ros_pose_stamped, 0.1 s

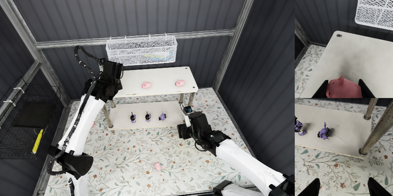R 320 -203 175, 75 13 -65, 18 -98 0, 71. L 475 158 381, 82 21 -53, 26 -97 1, 43. Camera -120 10 874, 69 -4 -72, -10 -99 -4
right_pose: {position: {x: 0.3199, y: -0.2029, z: 0.1754}, orientation: {x: -0.905, y: -0.083, z: -0.416, w: 0.036}}
right_gripper: {position: 0.0712}
left_pose: {position: {x: 0.4745, y: 0.1576, z: 0.3806}, orientation: {x: -0.866, y: -0.116, z: -0.483, w: 0.058}}
left_gripper: {position: 0.0426}

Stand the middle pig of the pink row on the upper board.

right_pose: {position: {x: 0.3199, y: -0.2027, z: 0.1754}, orientation: {x: -0.905, y: -0.084, z: -0.416, w: 0.037}}
right_gripper: {position: 0.0715}
left_pose: {position: {x: 0.4924, y: 0.1639, z: 0.3647}, orientation: {x: -0.862, y: -0.128, z: -0.484, w: 0.081}}
left_gripper: {position: 0.0389}
